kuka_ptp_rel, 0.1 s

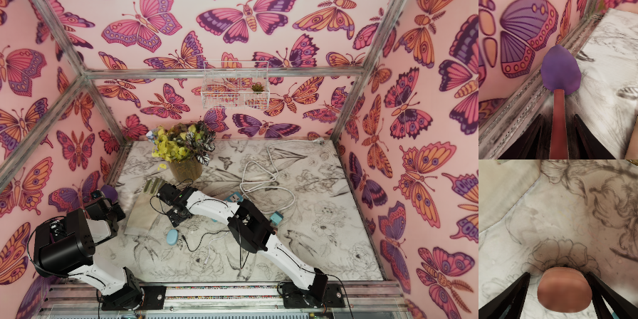R joints 61 145 126 -53 9 24, 301 172 14, 28 20 -94, 58 -82 0, 83. L joints 29 96 26 30 -3 -1, 323 492 16, 66 41 -63, 53 -85 1, 47. Camera -120 -58 888, 63 0 -77, -1 -100 -1

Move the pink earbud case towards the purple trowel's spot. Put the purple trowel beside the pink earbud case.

R: PTP_REL {A1 -0.01, A2 0.07, A3 0.25, A4 -0.16, A5 0.00, A6 -0.03}
R: GRIP(82.5)
L: GRIP(45.9)
